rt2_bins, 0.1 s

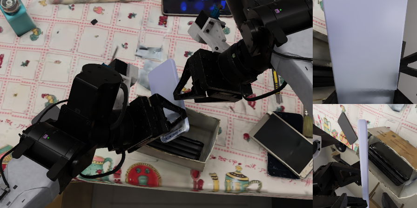R 263 -19 202, -14 63 -77, 12 -76 -64, 45. L 228 17 166, 30 -71 -64, 13 -64 76, 66. Camera 2 -2 861, 35 5 -94, 2 -100 -5

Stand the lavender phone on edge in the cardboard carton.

0 128 129 126 128 128 128 137 128 128 128 128 128 128 186
